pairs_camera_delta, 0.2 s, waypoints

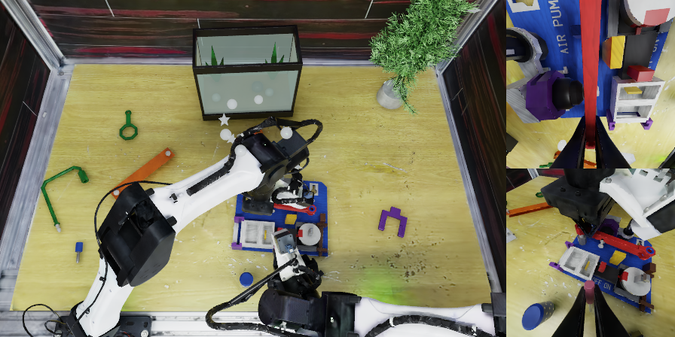R 56 182 767, -29 -46 84, 94 -32 15, 12. L 13 79 835, -2 40 92, -15 91 -40, 10. Camera 857, 1 -42 -91

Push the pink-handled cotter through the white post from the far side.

R: grip=-12 | L: position x=+0 y=+0 z=+0 grip=-10
